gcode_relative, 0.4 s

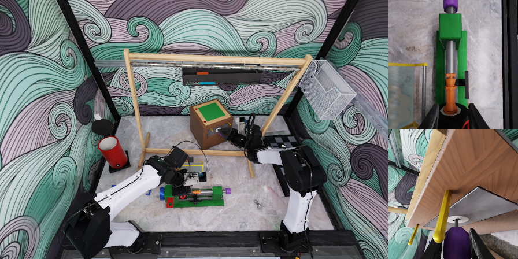R 481 -82 150, 66 71 -23, 23 -48 -85, 30. L 183 84 126, 1 -48 -88, -100 -3 0, 35. Camera -128 68 888, 65 0 -76, -1 -100 0

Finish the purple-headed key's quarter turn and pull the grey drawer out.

T1 G91 G1 X1.3 Y1.6 Z1.5 A0.5 B-1.1 C-1.0 S50.5
T2 G91 G1 X0.0 Y0.0 Z0.0 A0.0 B0.0 C0.0 S33.8
